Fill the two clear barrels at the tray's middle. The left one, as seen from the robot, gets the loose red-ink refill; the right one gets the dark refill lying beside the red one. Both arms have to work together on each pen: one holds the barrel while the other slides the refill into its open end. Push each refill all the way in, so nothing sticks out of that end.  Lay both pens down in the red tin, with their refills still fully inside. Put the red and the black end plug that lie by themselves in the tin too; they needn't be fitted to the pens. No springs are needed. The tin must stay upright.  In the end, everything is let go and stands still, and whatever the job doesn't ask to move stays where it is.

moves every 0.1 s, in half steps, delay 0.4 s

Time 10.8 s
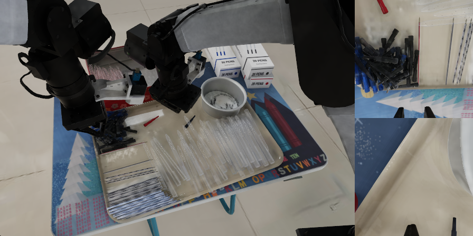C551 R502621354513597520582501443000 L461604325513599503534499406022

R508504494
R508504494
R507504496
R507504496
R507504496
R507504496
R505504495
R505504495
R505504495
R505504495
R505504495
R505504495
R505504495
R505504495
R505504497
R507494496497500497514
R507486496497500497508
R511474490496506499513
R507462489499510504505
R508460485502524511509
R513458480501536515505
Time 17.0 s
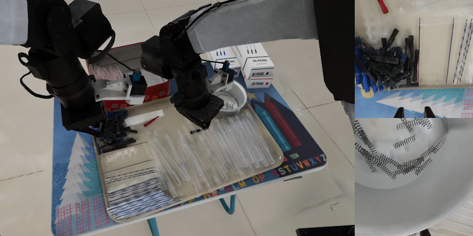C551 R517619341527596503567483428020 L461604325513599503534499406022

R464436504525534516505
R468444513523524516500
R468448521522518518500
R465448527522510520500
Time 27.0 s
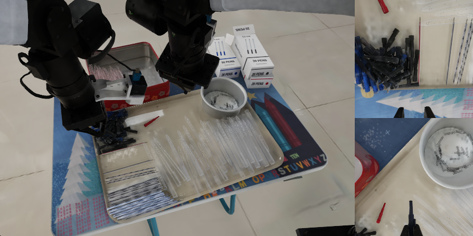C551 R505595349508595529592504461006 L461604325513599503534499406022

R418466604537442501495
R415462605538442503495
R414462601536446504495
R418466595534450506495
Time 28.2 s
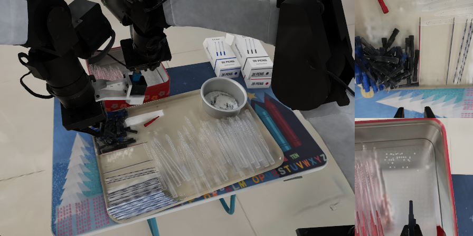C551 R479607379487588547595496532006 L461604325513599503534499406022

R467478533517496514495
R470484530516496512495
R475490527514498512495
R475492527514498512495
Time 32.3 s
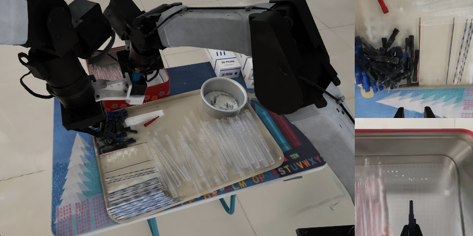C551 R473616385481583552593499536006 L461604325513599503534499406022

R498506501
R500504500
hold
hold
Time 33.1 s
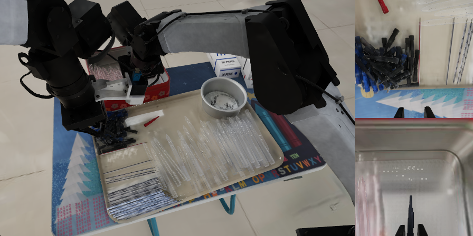C551 R474619385481583552593498536014 L461604325513599503534499406022

R498430500
R504404493500496500500
R512390482
R518396478500494500500
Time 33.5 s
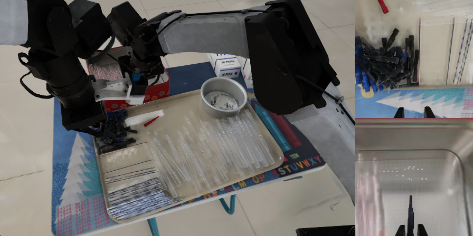C551 R474619385481583552593499536014 L461604325513599503534499406022

R533390473500484502500 L512512503499500504495
R550392471500476502500 L522524503498500508495
R548416470498474501500 L524528504498500508500
R550428479499472504508 L534540512499498512495
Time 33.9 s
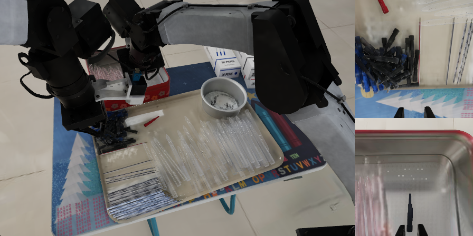C551 R474613384482584552593498536014 L461604325513599503534499406022

R544440480499468504508 L543546518501496513495
R541450475497466503505 L548550522501498513500
R527448482501470506500 L541538524504496509500
R514446485502476509500 L533528526504494507500
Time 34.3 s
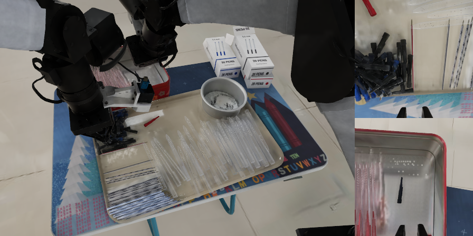C551 R483601380479584549590497544017 L464608324509600500532497405015

R507450487502480509500 L527524525507494506500
R505456487502482507500 L524524522505496505500
R507458489502484507500 L519524517503498505500
R507460489502486507500 L517518516
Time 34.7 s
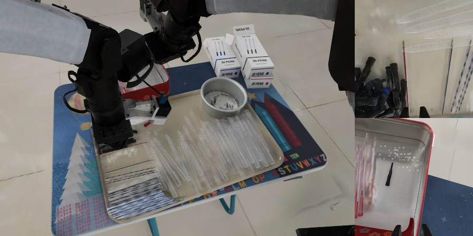C551 R490599378476586544585497553022 L469615324503600497531496405013

R504458493502490507500 L515514516
R499458494502492507500 L511514513
R498460493502494509500 L509516513
R498462493502494509500 L507516512
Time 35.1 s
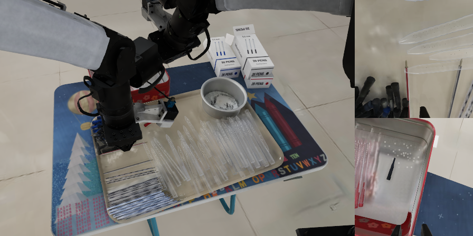C551 R492598377473587542581497558022 L472619325500600497532497405013

R498462493502494507500 L504516509
R497462495502496507500 L503516505
R499464498502496507500 L501512502
R499476498 L500512502
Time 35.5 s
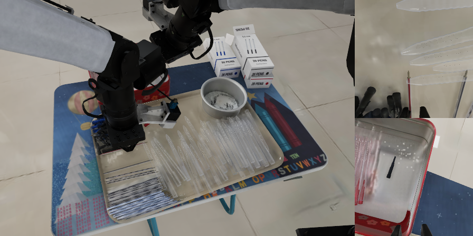C551 R492598377472587541580497560022 L473621326500600498532498405013

R500492498 L498510500
L498510500
R500506498 L499510498
R500504498 L498512500
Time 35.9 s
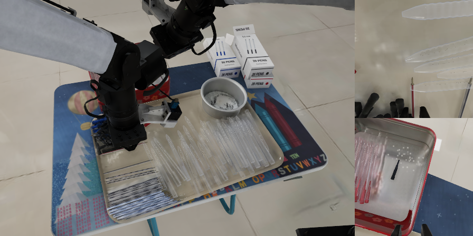C551 R492593376468585542579499562022 L474622327501600499533499405013

L498510500
L497508497
L497508497
L497508497
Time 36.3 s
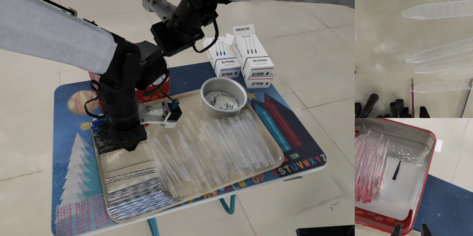C551 R492592376468585542578499562022 L474622327500600499533499405013

L497508497
L499508498
L499508498
L499508498
L499508498
L497508497
L499504498
L497500497
L497500497498500501487
L499500498498500501487
L499500496
L499500494
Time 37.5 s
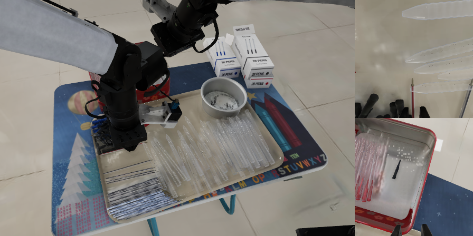C551 R492593376468585541578499562022 L474622327500600499533499406013

L499500494
L499500494
L499500494
L499500496
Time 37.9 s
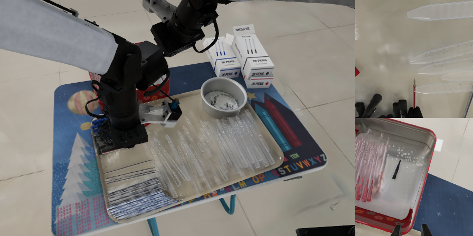C551 R492592376468585541578499562022 L474622328500600500533501406001

L499500496
L499500494
L499500496
L499500496
L499500496
L499500496
L499500496
L499500496
L499500496
L499500496
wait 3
L500496498501500494499
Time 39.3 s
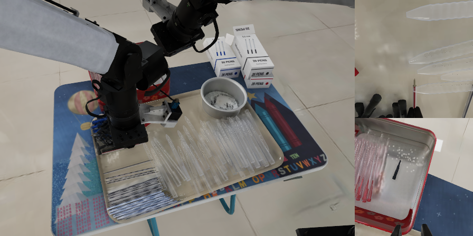C551 R492592376468585542578499562022 L474622328499600500533500406001

L502492499505500489499
L514490501505502487499
L524488502506502485499
L530488511508504485499
L528488513508502485499
L532488512509504488499
L538488511509508488499
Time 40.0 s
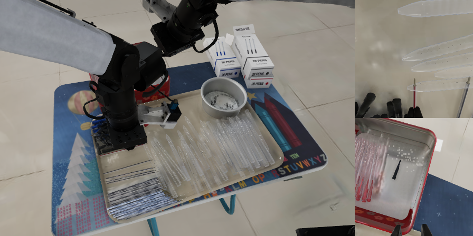C551 R492593376468585541578499562022 L474622326501600499533498406001

L543488510509510488499
L544488513511512488499
L541488518511510488499
L536488523513508491499
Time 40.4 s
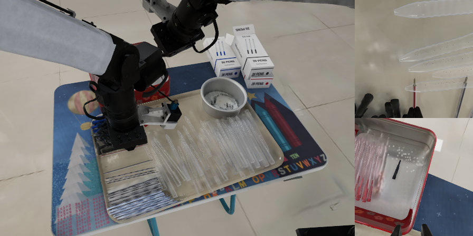C551 R492593376468585541578499562022 L474622326502600498532497405001

L531488526513506491499
L528488527514504491499
L528488527514504491499
L528488527514504491499
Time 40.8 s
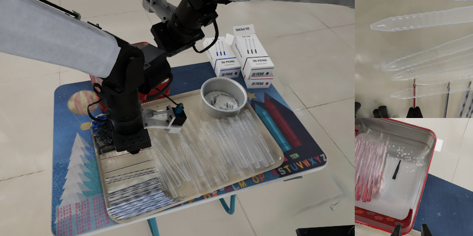C551 R492593376468585541578499562022 L477622324504600496529495404001

L523488526513504491499
L517488525512502493499
L509490521509500496499
L506492516507500498499
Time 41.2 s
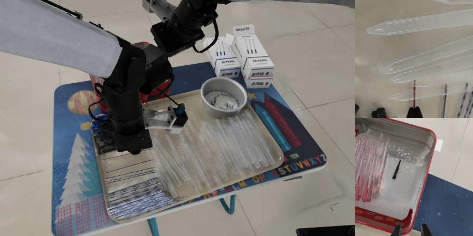C551 R492593376468585541578499562022 L478622324504600496528495404001

L503494513507500498499
L497496503
L492498498
L491498496
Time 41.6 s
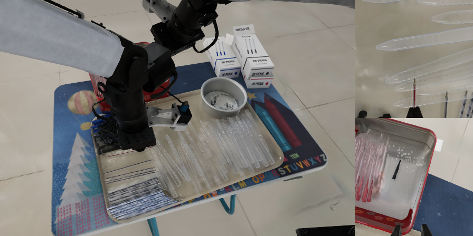C551 R492593376468585541578499562022 L481621326508600500526498404001

L493498496
L493498496
L493498496
L493498496
L493498496
L495500497
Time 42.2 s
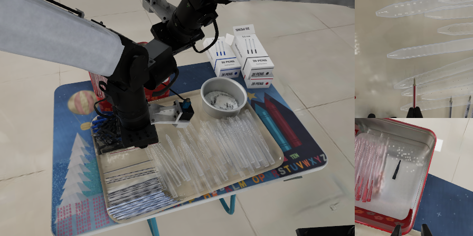C551 R492593376468585541578499562022 L481621327508600501526499403001

L497500497
hold
hold
hold
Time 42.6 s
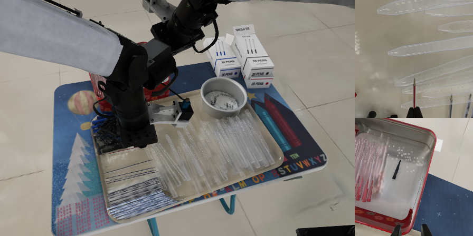C551 R492593376468585541578499562022 L481621327508600502526500404001

L502498500
L504496501
L508490502
L511484505
L517472506
L522460509
L517442506501496502499
L511426498499490504499
L490416483498480510499
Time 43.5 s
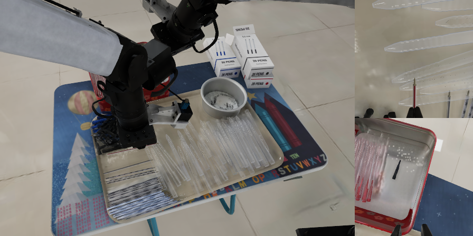C551 R492593376468585541578499562022 L481620327507600501526499404001

L473416469495470513499
L468436463492472515499
R500502490502502500500 L458454453493470511499
R501504480502504500500 L450466443494468509499
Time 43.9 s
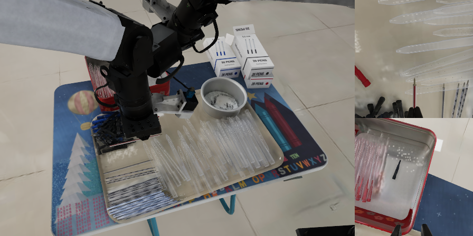C551 R492593376468585541578499562022 L483610328507600502529500404001

R503506472502506500500 L444472435494466507499
R502502449503510503500 L439476430495464505499
R499488434509514506500 L439482430497464505499
R499474428512518509500 L437486429497462505499
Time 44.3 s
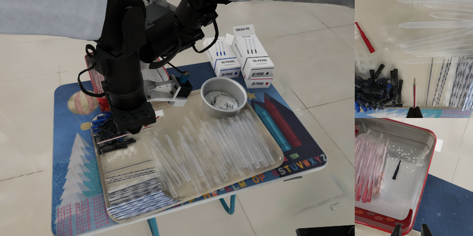C551 R492594376468585542579499562022 L477601322503600501542499409001

R497462454514516512500 L456490450497470503499
R499466454515520514500 L456492452497470503499
R505476446514522512500 L451492447495470505499
R510486431512526509500 L443490439495466505499
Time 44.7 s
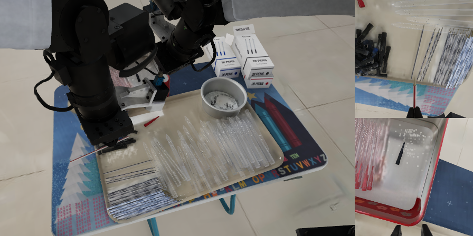C551 R493600365472587541580498560022 L467597311502600500556499417001

R503484420514524510500 L449488445497470503499
R503484420516526512500 L459492455495474503499
R511486429516528512500 L467498465495478505499
R518494434514526512500 L478502480494484507499
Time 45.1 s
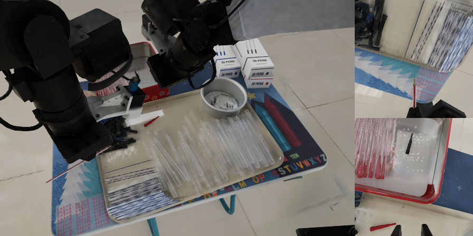C551 R492600356473584546584498554022 L460595302502600501566499425001

R523502438514524512500 L486504488495490505499
R526506444512522511500 L493504496495492505499
R528510453510518509500 L494504499497494503499
R525508465508514510500 L496504499497494503499
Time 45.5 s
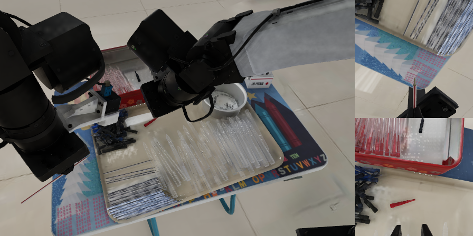C551 R491601343474582551587497549022 L456593297502600501572499431001

R525506473508512508500 L496504499
R522502476508510508500 L496504499
R517498479508508508500 L498504500
R516492485506508508500
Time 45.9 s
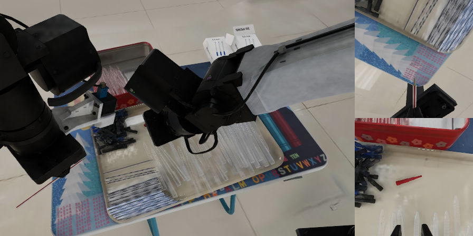C551 R494607331477581554590497544022 L455593296502600500574499433001

R514490491507506506500
R516490492507506506500
R517494490507506504500
R517496488505504503500
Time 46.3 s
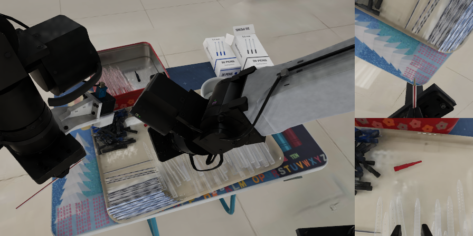C551 R496610327477580555591498542022 L455593296501600499575499434001

R517494488505504503500
R516492492505504503500
R515488495505506503500
R513484499505506503500
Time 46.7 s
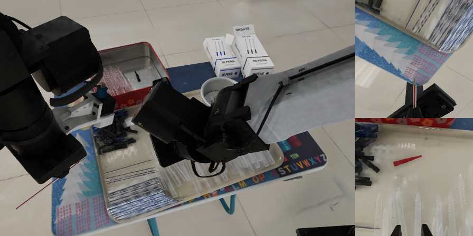C551 R496611326476580556591498541022 L454593296500600499575499434001

R512484501505504503500
R512484501505504503500
R513484499505504503500
R510488500505504503500
